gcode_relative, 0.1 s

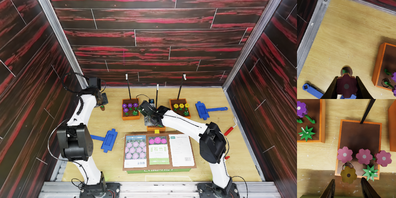R 358 34 128, 50 6 -87, 10 -99 -1, 44. L 453 358 178, 47 17 -86, 34 -94 0, 30. Camera -116 53 914, 63 0 -78, 0 -100 0

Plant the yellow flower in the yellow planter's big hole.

T1 G91 G1 X1.0 Y0.4 Z-4.4 A0.0 B0.0 C0.0 S44.3
T2 G91 G1 X0.0 Y0.0 Z0.0 A0.0 B0.0 C0.0 S16.2
